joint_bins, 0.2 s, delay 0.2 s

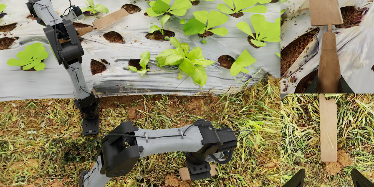R joints 7 115 98 -72 1 2, 384 -131 116, 2 -2 -100, 10 -99 2, 82. L joints 116 94 90 -81 39 90, -40 499 233, 53 35 -77, 45 -89 -10, 30. Camera 170 -381 934, 6 58 -81, 99 -10 0

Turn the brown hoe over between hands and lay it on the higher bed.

128 128 128 128 128 128 226 128 128 129 127 128 128 0
